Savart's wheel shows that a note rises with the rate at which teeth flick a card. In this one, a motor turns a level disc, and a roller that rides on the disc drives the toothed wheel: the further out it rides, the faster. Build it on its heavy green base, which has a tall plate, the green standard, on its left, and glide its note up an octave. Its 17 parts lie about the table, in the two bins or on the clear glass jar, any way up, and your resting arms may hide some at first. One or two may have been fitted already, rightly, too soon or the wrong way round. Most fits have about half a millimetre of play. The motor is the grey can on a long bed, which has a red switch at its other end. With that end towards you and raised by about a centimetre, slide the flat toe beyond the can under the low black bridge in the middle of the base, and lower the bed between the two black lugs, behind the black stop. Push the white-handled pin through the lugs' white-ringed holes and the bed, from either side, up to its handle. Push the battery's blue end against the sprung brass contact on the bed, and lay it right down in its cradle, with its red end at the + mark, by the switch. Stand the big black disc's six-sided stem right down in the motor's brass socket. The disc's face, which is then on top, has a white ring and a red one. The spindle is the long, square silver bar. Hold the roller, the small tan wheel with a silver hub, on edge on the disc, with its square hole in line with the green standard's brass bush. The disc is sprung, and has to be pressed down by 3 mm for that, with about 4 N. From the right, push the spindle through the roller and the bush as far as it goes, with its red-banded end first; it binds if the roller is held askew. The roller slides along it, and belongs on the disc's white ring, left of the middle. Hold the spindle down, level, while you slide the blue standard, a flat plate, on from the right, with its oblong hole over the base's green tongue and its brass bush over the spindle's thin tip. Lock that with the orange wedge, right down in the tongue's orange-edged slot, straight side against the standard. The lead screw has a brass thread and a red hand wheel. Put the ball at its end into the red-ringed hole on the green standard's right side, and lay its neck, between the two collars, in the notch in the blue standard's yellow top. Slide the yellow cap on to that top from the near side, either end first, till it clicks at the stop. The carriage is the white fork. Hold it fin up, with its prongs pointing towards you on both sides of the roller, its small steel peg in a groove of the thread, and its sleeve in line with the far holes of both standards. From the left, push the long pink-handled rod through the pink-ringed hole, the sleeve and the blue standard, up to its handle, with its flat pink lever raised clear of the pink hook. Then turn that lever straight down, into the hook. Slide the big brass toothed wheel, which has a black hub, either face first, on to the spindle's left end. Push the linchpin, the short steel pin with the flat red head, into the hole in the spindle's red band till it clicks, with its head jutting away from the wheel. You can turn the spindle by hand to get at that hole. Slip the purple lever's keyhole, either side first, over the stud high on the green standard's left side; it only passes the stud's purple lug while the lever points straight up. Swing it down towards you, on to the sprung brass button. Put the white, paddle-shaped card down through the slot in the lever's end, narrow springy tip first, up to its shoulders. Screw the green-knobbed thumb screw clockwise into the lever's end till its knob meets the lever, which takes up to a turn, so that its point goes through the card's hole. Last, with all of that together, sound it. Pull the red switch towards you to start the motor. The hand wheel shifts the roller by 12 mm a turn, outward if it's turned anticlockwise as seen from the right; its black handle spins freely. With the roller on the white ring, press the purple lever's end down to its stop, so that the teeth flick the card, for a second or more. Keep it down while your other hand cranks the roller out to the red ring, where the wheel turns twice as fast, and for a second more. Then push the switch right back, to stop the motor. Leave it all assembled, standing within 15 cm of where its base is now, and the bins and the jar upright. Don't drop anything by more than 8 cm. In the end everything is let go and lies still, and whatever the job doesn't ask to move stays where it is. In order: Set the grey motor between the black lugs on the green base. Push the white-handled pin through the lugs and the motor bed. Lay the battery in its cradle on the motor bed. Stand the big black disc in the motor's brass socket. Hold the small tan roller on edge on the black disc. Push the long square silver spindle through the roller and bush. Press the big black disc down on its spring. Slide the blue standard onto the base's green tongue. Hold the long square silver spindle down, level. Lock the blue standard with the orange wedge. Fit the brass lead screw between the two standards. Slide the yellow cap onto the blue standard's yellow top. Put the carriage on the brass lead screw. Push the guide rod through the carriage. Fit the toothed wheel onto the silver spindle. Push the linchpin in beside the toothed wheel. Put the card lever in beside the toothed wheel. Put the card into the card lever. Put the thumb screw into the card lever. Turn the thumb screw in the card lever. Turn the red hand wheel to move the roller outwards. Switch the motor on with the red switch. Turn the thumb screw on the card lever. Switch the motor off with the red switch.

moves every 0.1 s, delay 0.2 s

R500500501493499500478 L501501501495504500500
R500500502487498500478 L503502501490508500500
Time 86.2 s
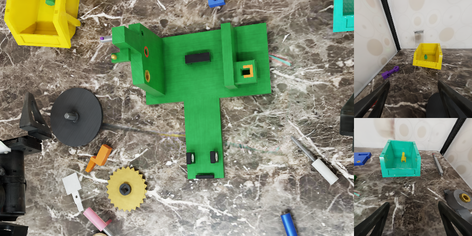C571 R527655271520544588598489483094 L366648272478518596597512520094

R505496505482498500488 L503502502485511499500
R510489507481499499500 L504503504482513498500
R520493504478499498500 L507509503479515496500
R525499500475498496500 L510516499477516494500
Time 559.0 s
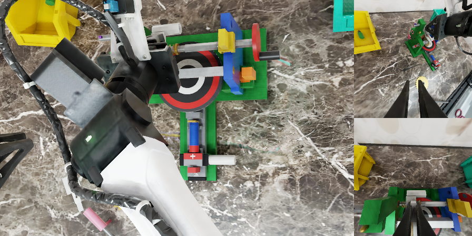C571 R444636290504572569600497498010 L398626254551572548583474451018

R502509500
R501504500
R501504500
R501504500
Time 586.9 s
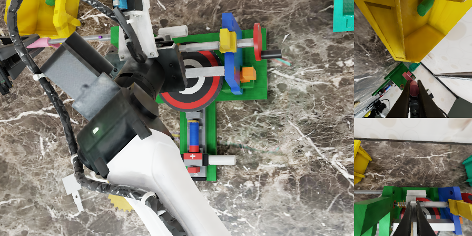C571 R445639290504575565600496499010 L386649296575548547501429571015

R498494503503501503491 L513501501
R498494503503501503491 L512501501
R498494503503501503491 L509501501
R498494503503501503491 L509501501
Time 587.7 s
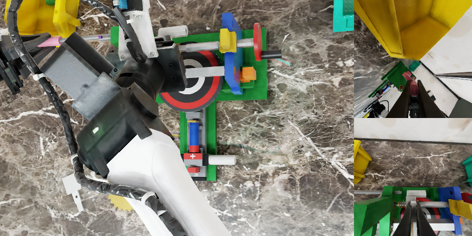C571 R445639290504575565600496499010 L393649296574548547501429571015

R498494503503501503491 L502501501
R498494503503501503491
R498494503503501503491
R498494503503501503491
R498494503503501503491
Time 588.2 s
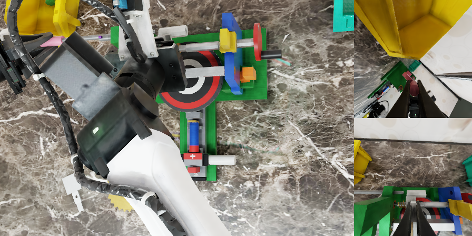C571 R445639290504575566600496499010 L394649296574548547501429571015

R498494503503501503491
R498494503503501503491
R498494503502501503491
R498494503503501503491
R498494503503501503491
R498494503503501503491
R498494503502501503491
R499494503502501503491
R498494503503501503491
R498494503503501503491
R498494503502501503491
R498494503502501503491
R498494503502501503491
R498495504502500502491 L501500500
R498495505502500502491 L503500500
R498495505502501503491 L504500500
R498495505503501503491 L505500500
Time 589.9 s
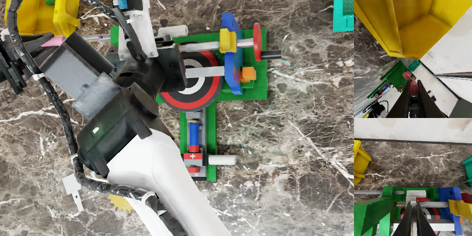C571 R445639290504575566600496499010 L394649296575548547501429571015

R498495504503501503491 L505500500
R498495504502501502491 L505500500
R499496499 L505499500501500499490
R499496499 L506499500
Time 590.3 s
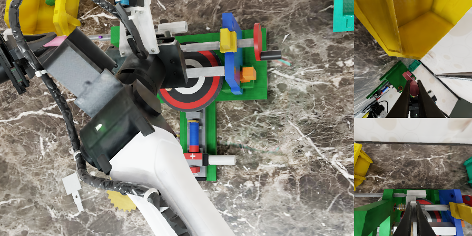C571 R445638292503575567600498498010 L395649296575547547501429571015

R499496499 L507498501
R499496499 L509498501
R499496499 L508497501
R499497499 L508497501
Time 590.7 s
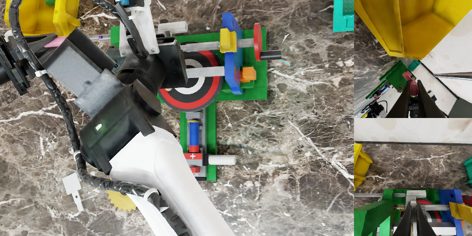C571 R445638292503575567600498498010 L395650296575547547499429571015

R499496499 L508497501
R499497499 L508497501
R499497500 L508497501
R499497500 L508497501
R499497500 L508497501
R499497500 L508497501
R499497500 L508497501
R499497500 L508497501
R499497500 L508496502
R499497500 L508496502
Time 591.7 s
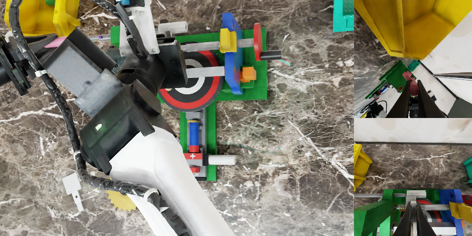C571 R445638292503575566600498497010 L395650296575546547499430571015

R499498500 L507496501
R499498500 L505497501
L505497501
R499499501 L505497501
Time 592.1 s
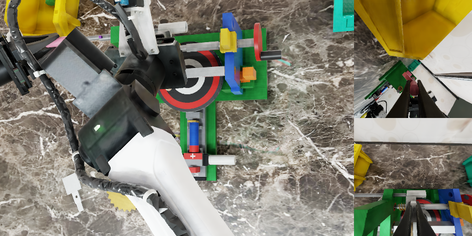C571 R445638292504575567600498497010 L396650296575546547499430571015

L505497501
L505496501
L505497501
L505497501
L505497501
L505497501
L505497501
L505497501
L505497501
L505497501
L505497501
L505496501
R499500500 L506496501496501501490
R499501499 L507497501491501501490
R499502498 L508497501489501501490
R499503497 L509497501490501501490
R499503497 L508499501490501499490
R499503497 L508500501490502498490
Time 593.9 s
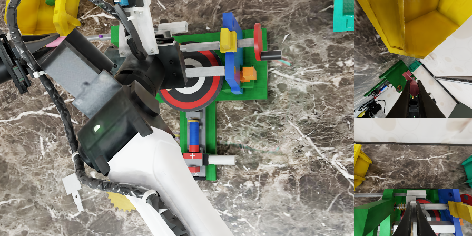C571 R446638292504574567600497497010 L397649296574551544500434576015

R499503497 L508501502492502498490
R498503497 L508501501495502498490
R498503496499498502491 L507501501497502498490
R498502497 L507501501498502498490
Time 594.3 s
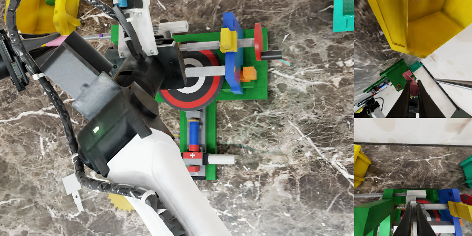C571 R446638292505573568600496496010 L397649296573555541500440580015

R499502497 L506501501498502498490
R498502497 L506501501498502498490
R498502497 L506501501498502498490
R498502497 L506500501498502498490
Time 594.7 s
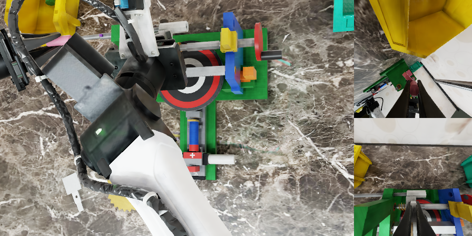C571 R446638292505573569600497496010 L397649296573555540500441581015

R498502497 L506500501499502498490
R499502497 L506500501
R499502497 L506500501
R498501497 L506500501
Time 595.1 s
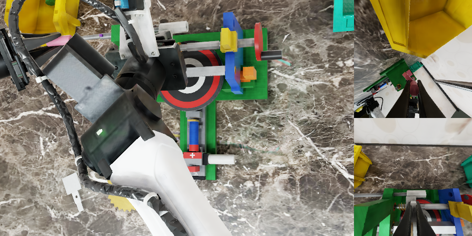C571 R446638291504573569600497497010 L397649296573556540500441581015

R498501497 L505500501
R499501498 L505500501
R499501498 L505500501
R500501498 L503501500
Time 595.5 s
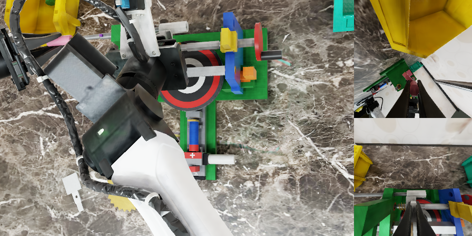C571 R445638291503573568600498497010 L398649296573556540500441581015

R500501498 L497501499
R500501498 L496500498
R500501498 L496500498
R500501498 L496500498
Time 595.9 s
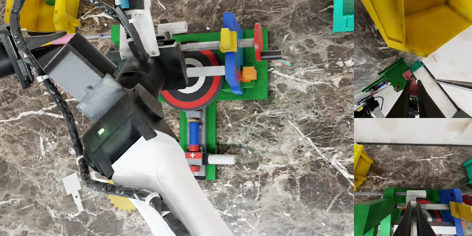C571 R445638291502573568600498498010 L400649296574555539501441581015

R500502498 L497500498
R500501498 L499500498
R500501499 L499499498
R500501499 L499499498
L499499498
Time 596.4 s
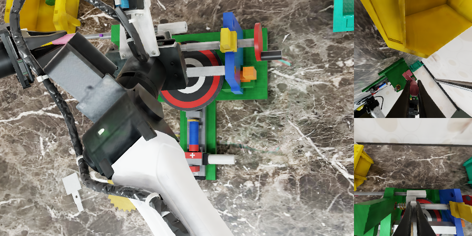C571 R445638291502573568600498498010 L400649296574555539501442581015

L499499498
L499499498
R501502500 L500499498
L501499498
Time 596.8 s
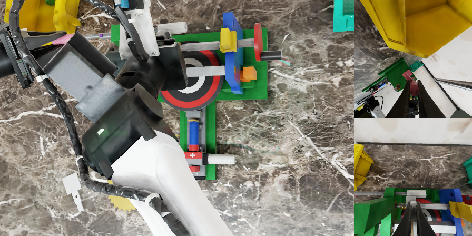C571 R445638291502574568600499498010 L400649296574555539501441581015

L501499498
L503499499498500500490
L506499499497500499490
L509499499496500499490
L511499500495500499490
L511499501494500500490
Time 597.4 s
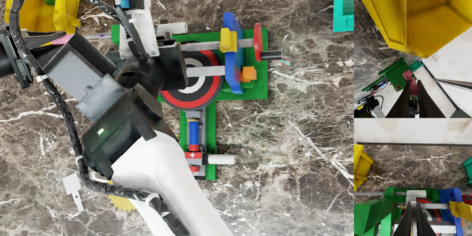C571 R445638291502574568600499498010 L400649296574555538501442582015

L514499501494500500490
L516499501494500500490
L518499501495500500490
L515499501496500500490
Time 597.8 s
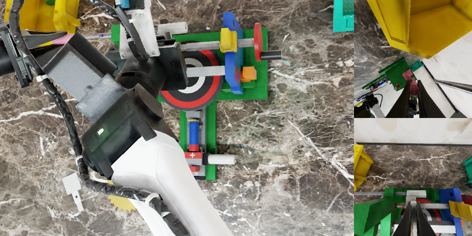C571 R445638291503574568600499498010 L400649296575556536501446584015

L513499501
L510499501
L509499501
L509499501
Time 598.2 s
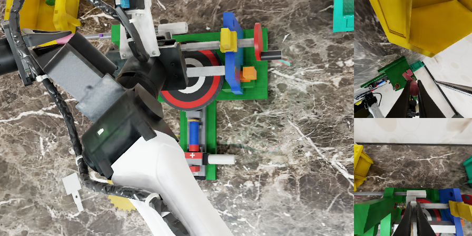C571 R446638291503574568600499498010 L402649296575557534501448586015

L509499502
L508499502
L505500501
hold
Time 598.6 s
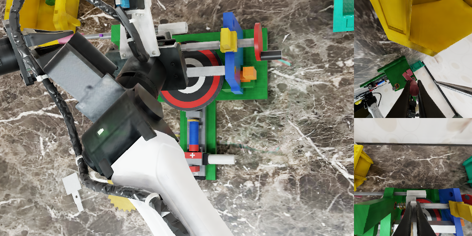C571 R446638291503574568600499498010 L404649296574558533501449586015

hold
L503500501497499499490
L508500501493499499490
L512500501490500499490
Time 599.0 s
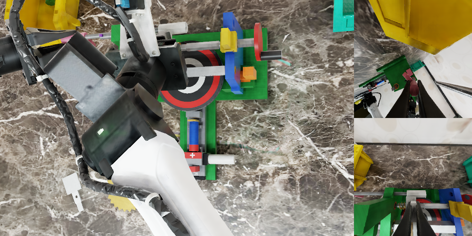C571 R446638291503574568600498498010 L405649296574558533501450587015

L513500501488500500490
L511500500487499500490
L511500500486499500490
L512500500486499500490
